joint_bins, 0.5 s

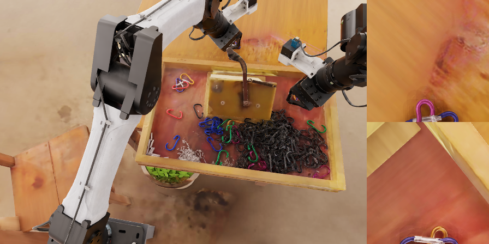R joints 0 112 72 -38 -15 -50, 399 -188 28, 22 26 -94, 78 -63 0, 61. L joints -18 152 131 -41 19 28, 567 -12 8, 32 -44 -84, -78 -62 3, 46. Camera 62 7 558, 38 14 -91, 16 -98 -8

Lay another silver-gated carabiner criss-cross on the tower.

128 131 126 133 128 128 167 128 128 130 126 127 127 160
